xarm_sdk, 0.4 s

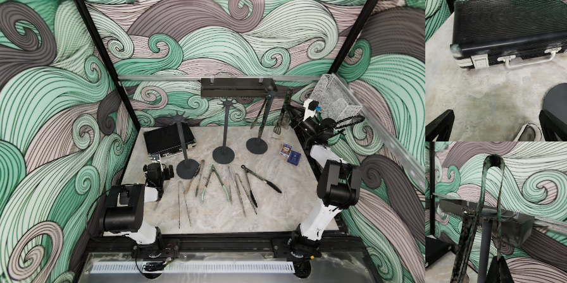R 522 -303 369, 75 62 25, 61 -78 12, 2. L 377 343 64, 85 16 -51, 18 -98 -1, 94. Camera -130 60 887, 65 0 -76, 0 -100 0
right.set_servo_cartesian([522.0, -303.0, 368.6, 26.1, -73.7, -167.4])
right.set_gripper_position(18)
left.set_servo_cartesian([376.9, 343.0, 63.8, -179.2, -59.4, 9.7])
left.set_gripper_position(850)

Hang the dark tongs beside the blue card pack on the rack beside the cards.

right.set_servo_cartesian([535.6, -287.0, 369.9, 28.0, -73.3, -168.8])
right.set_gripper_position(0)
left.set_servo_cartesian([376.9, 343.1, 63.9, -179.2, -59.4, 9.7])
